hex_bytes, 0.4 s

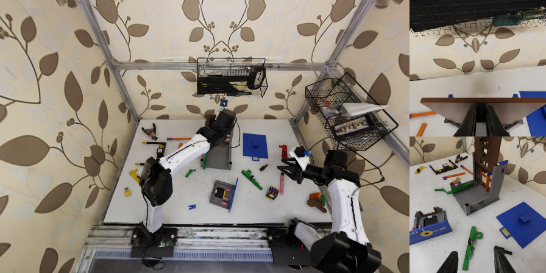R 333 648 369, -70 43 57, 64 1 77, 37. L 73 592 597, 8 40 91, 99 7 -12, 12. Camera 889, -1 78 63, 100 1 0

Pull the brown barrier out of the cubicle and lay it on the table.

80080080080080080098996180F7967D88917A6E73
